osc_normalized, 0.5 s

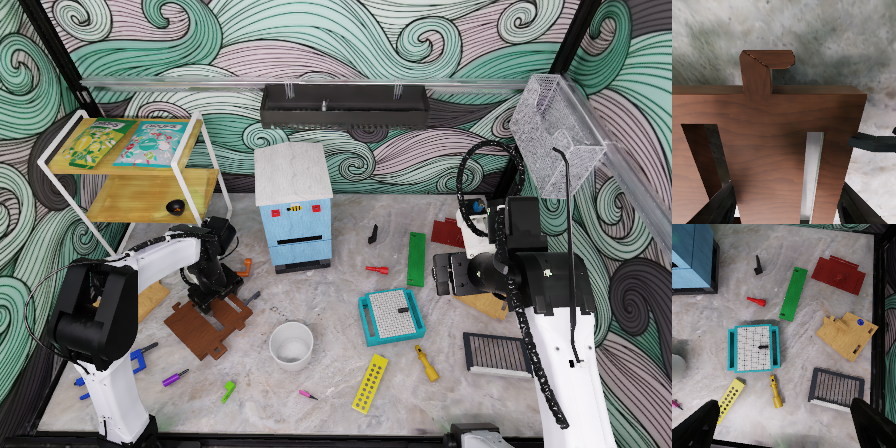R 255 -284 316, 58 8 -81, 14 -99 0, 92. L 331 219 48, -2 0 -100, 76 -64 -2, 69. Camera -124 -68 885, 65 1 -76, 1 -100 0

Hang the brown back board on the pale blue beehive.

[0.000, 0.000, 0.000, 0.000, 0.000, 0.000, -1.00, -0.001, -0.001, 0.009, 0.003, 0.002, -0.003, 0.39]
